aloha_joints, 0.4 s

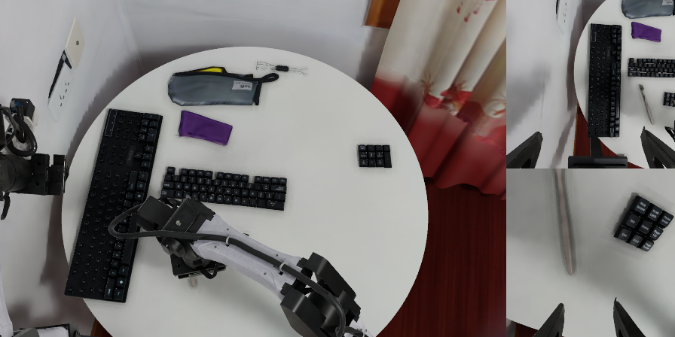R joints 63 131 116 -77 3 46, 201 80 84, 2 -3 -100, 31 -95 4, 43. L joints 13 77 98 -85 7 10, 271 356 318, 46 -2 -89, 2 -100 3, 92. Camera -128 -57 1291, 41 5 -91, 11 -99 0
[0.227, 1.350, 1.719, -1.487, 0.126, 0.178, 1.00, 1.104, 2.283, 2.020, -1.337, 0.044, 0.795, 0.47]

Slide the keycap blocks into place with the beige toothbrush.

[0.227, 1.350, 1.719, -1.487, 0.126, 0.178, 1.00, 1.125, 2.384, 1.996, -1.210, 0.012, 0.824, 0.46]
